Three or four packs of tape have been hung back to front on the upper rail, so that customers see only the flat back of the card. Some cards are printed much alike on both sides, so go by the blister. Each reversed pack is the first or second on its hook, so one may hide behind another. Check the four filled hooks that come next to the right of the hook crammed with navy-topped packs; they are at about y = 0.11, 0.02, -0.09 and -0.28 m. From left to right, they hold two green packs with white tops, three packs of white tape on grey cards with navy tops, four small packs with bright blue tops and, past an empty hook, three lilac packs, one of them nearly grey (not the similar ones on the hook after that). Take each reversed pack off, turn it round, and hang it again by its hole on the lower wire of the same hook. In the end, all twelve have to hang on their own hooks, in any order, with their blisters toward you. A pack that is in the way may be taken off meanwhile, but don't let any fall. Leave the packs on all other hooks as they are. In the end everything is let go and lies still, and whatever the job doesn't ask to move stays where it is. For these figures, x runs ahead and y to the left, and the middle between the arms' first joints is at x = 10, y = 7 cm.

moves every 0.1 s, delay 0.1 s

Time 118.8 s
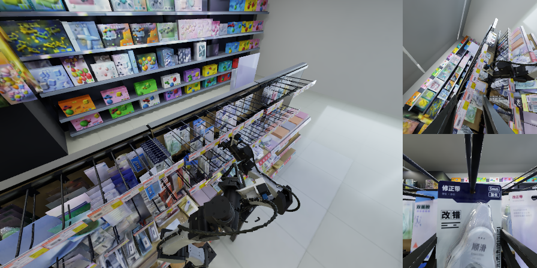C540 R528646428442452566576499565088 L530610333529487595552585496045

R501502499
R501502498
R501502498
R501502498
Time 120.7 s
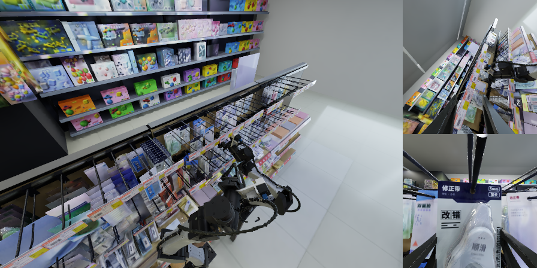C540 R530646425443450566577497564088 L530610333529487595552585496045

R518497480
R513498486497499499490
R511499488497499498490
R510500489497499498490
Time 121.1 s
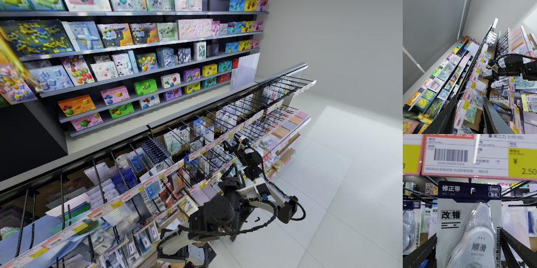C540 R537644417445448565577497563088 L530610333529487595552585496045

R511497487498498498490
R510497487
R509497488
R505501490499497500490
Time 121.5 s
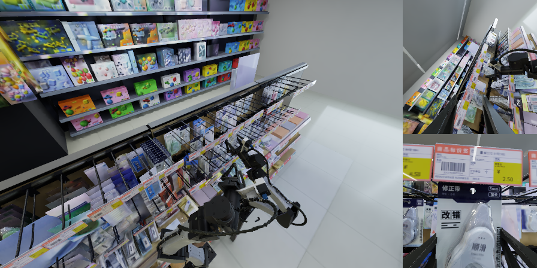C540 R541645413445450566578497562088 L530610333529487595552585496045

R503506493499497500490
R501514495
R500520496
R504519492
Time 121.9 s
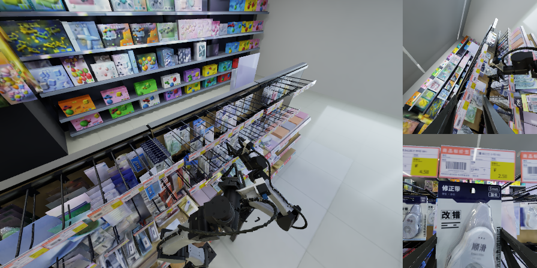C540 R542649412444451567578497563088 L530610333529487595552585496045

R508514488
R503505485501498503490
R494499484501497502490
R485498485
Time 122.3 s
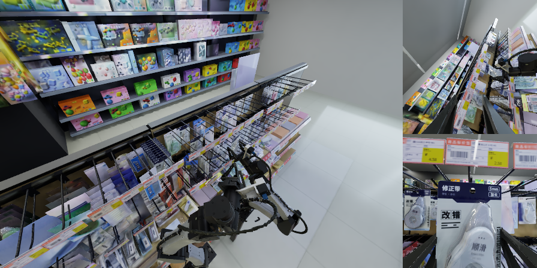C540 R542653407442450564575497566088 L530610333529487595552585496045

R486500489
R488500491499505500490
R488499492500507500490
R486498492500508501490
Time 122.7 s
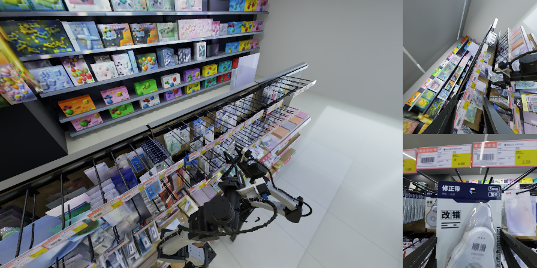C540 R535653400437450560570497571088 L530610333529487595552585496045

R483498491500509501490
R478497485500509501490
R476495480500508502490
R470493473500508503490
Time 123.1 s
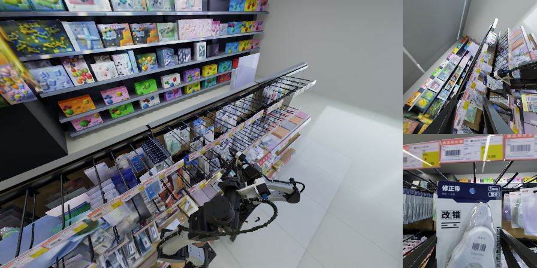C540 R522655391435452559569495572088 L530610333529487595552585496045

R466492469500508504490
R469491470500507505490
R475487475499506507490
R492477494498506510490
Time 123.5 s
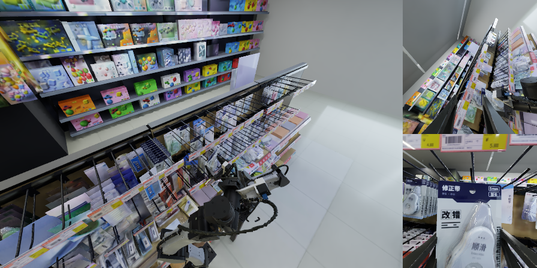C540 R506661379432456559570487571088 L530610333529487595552585496045

R503470510497504513490
R506474515497503511490
R501481513498501507490
R497487505500498505490
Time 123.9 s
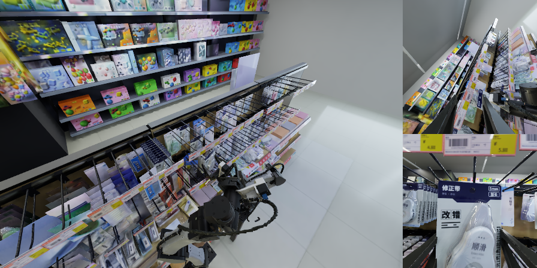C540 R506656382440452564574495567088 L530610333529487595552585496045

R495489501500497503490
R495491498501497502490
R495490497502497502490
R496490497502497502490
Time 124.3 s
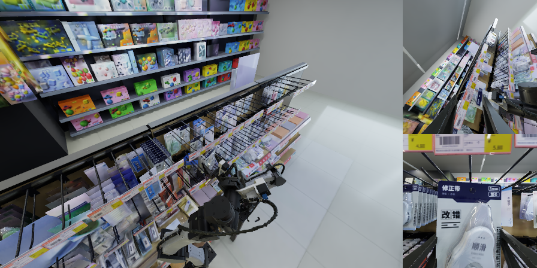C540 R506655383440453565575496567088 L530610333529487595552585496045

R496490497502497502490
R496490497502497503490
R496490497502497503490
R496490497502497503490
R496490497502497503490
R496490497502497503490
R496491497501497502490
R498493498
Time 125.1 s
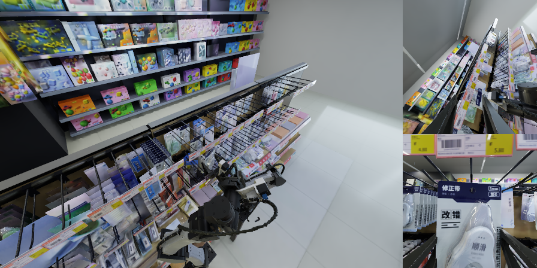C540 R506654382440451563574497568088 L530610333529487595552585496045

R498497499
hold
hold
hold
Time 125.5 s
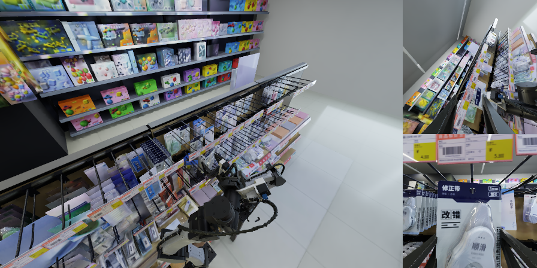C540 R505653382440450562573498569088 L530610333529487595552585496045

hold
hold
hold
hold
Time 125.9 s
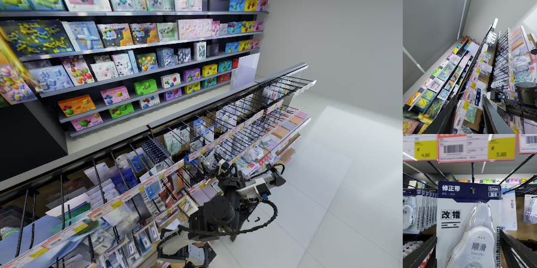C540 R505653382439451562573497569088 L530610333529487595552585496045

hold
hold
R500493501
R499487503
R498484503
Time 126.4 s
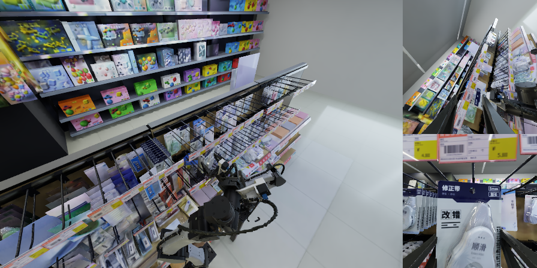C540 R505651382440451562573497568088 L530610333529487595552585496045

R497485503
R494491503
R492496504
R492500504
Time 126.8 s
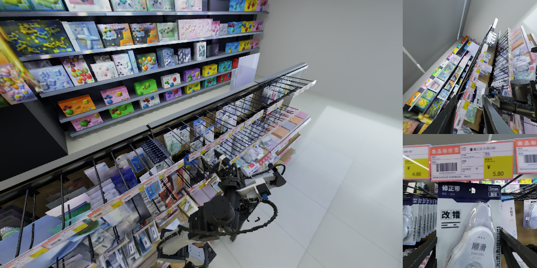C540 R505646384441450563573499568088 L530610333529487595552585496045

R491502502
R492503500
R494503499
R495503499
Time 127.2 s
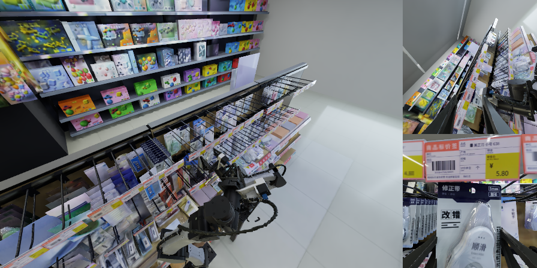C540 R504646385440450562573498569088 L530610333529487595552585496045

R497503499
R497503500
R497502499
R497502500
R497502499
R497502499
R498502499
R498502499
R497502499
R497502499
R498502499
R496502500
R495503501
R494503502
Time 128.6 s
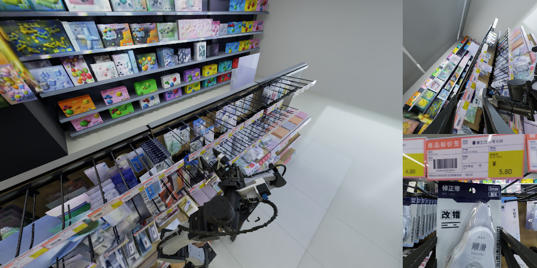C540 R503646385440450562573498569088 L530610333529487595552585496045

R494503502
R495502500
R496501499
R497502499
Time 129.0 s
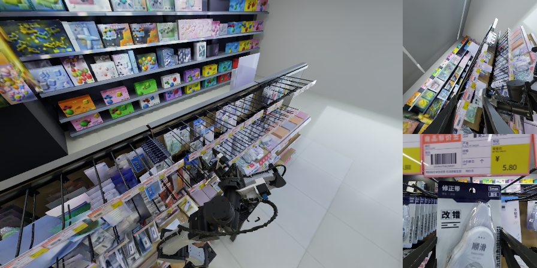C540 R502646386440450562573498568088 L530610333529487595552585496045

R497502499
R497503499
R497503499
R497502499
R497503499
R497502499
R497502499
R497503499
R497502499
R497502499
R496502500
R495502501
R494502502
R493502502
R492503503
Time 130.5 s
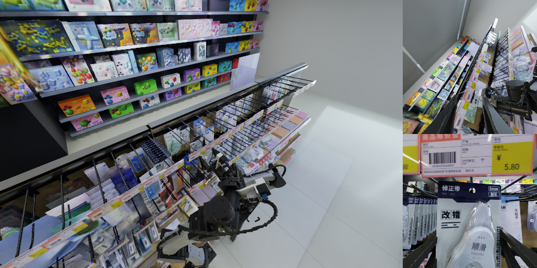C540 R502646386440450563573498568088 L530610333529487595552585496045

R491504504
R492504505
R493503502
R495502500
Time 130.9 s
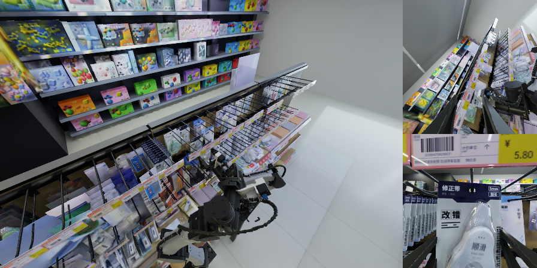C540 R500647388440451563573497568088 L530610333529487595552585496045

R497502499
R497502499
R497502500
R498502500
R498502500
R498502500
R498502500
R498502500
R498502500
R498502500
hold
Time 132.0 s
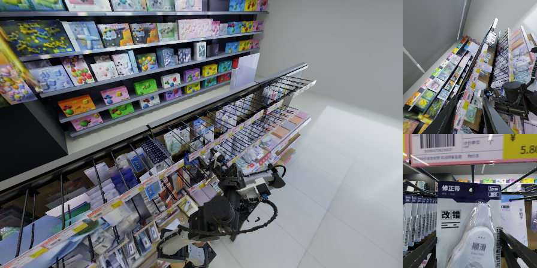C540 R500647388439450562572498569088 L530610333529487595552585496045

hold
hold
hold
R497502504
R494503508
